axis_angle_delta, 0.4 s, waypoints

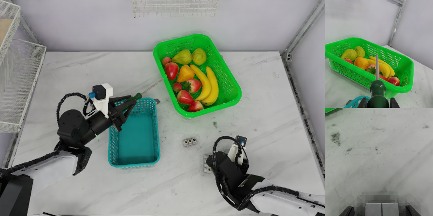R 253 -230 21, 71 -24 -66, -31 -95 1, 56. L 368 114 207, 66 -75 -2, -72 -65 24, 22. Camera 23 18 799, 48 0 -88, 0 -100 1

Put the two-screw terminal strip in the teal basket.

right position: 0.0 0.0 -0.1; rotation: -0.66 0.71 0.24 0.4; gripper: 1.3
left position: 0.0 0.0 -0.1; rotation: 0.22 -0.43 0.88 0.3; gripper: 0.0
